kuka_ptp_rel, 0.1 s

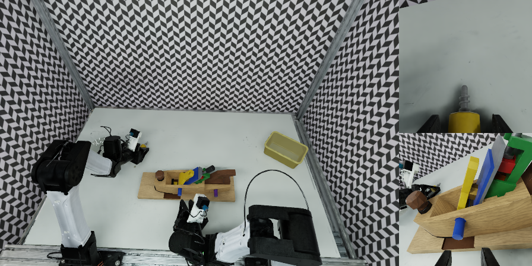R joints 85 98 28 38 65 59, 180 0 87, 93 27 -24, 13 -88 -47, 29. L joints -1 116 45 39 21 13, 467 234 16, 78 -38 -50, -44 -90 0, 50. Camera -110 -51 817, 65 2 -76, 4 -100 1

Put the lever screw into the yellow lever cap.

R: GRIP(29.7)
L: PTP_REL {A1 -0.18, A2 -0.09, A3 -0.11, A4 0.34, A5 -0.45, A6 -0.23}
L: GRIP(46.3)
